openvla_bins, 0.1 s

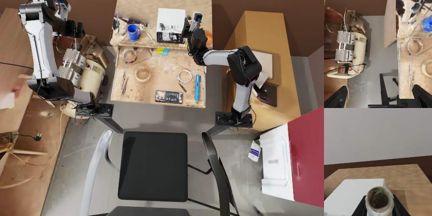R 146 -473 940, -12 -95 27, 98 -7 20, 35. L -410 -345 808, 1 -16 99, 100 7 0, 95. Camera 985, 1 -30 -95

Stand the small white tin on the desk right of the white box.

134 130 132 127 130 127 0 128 128 128 128 128 128 255
